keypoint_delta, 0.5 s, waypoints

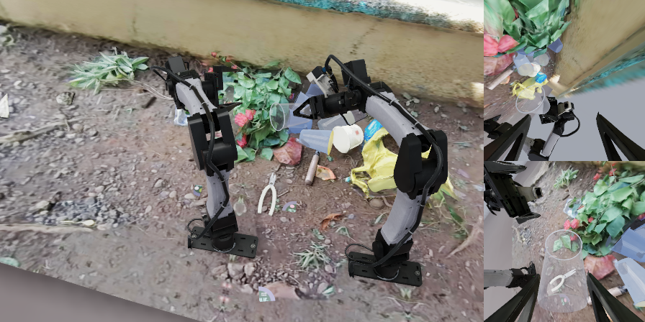R 180 847 897, -79 55 28, 58 51 64, 64. L -14 809 964, 87 21 44, -8 -83 56, 92. Camera 1094, 0 77 64, 100 0 0

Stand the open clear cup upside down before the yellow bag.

R606482387572603480594557471 L500502497499496504502502497
